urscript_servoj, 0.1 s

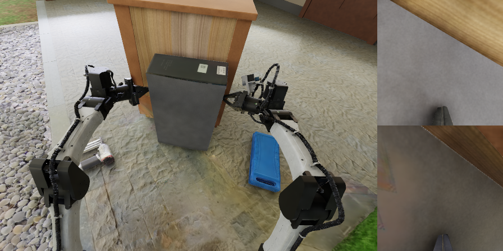R joints -2 113 108 -15 -57 37, 532 -191 355, 55 82 -19, 41 -46 -79, 0. L joints -6 131 132 -14 55 -105, 587 111 348, 47 -87 -14, 45 10 89, 0. Camera 27 -6 789, 63 -7 -77, -3 -100 6
servoj([-0.0435, 1.9689, 1.8814, -0.2605, -0.9986, 0.6371]) # right
rq_move(255) # right
servoj([-0.1053, 2.2903, 2.3002, -0.2446, 0.9582, -1.8383]) # left
rq_move(255) # left

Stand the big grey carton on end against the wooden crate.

servoj([0.0061, 2.0015, 1.9321, -0.2431, -0.9842, 0.6852]) # right
servoj([-0.1615, 2.3139, 2.3078, -0.1873, 0.9620, -1.8713]) # left
